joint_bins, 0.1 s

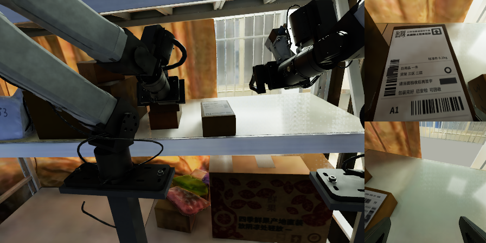R joints 27 59 15 19 4 2, 290 -94 111, 84 35 -42, 38 -92 -1, 92. L joints -23 47 13 -3 -25 -17, 264 196 84, 84 11 -54, 12 -99 -1, 82. Camera -312 21 236, 91 20 -35, 18 -98 -9

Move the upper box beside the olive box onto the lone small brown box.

128 128 128 128 128 128 255 128 127 127 129 127 133 115
